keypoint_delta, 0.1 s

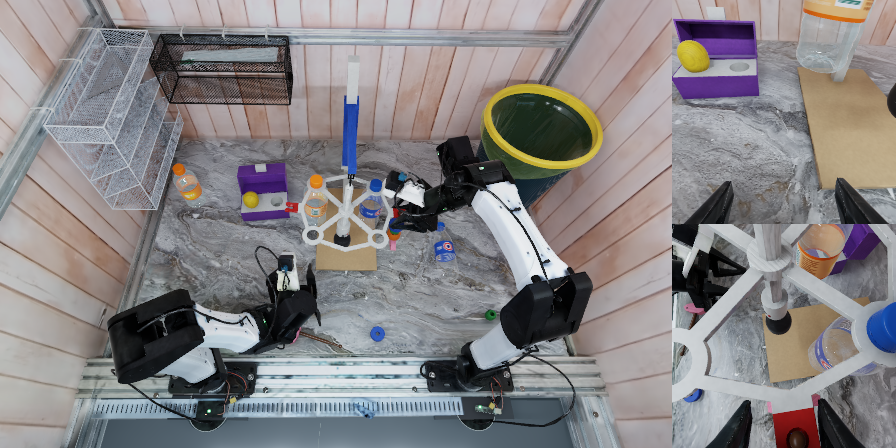R 143 714 438, -67 73 9, 17 4 98, 42. L -98 870 375, 6 33 94, 100 -7 -4, 67. Camera 947, 1 86 50, 100 -1 0

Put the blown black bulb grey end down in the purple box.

R502494499501505507506500515 L541490507503479503512468512
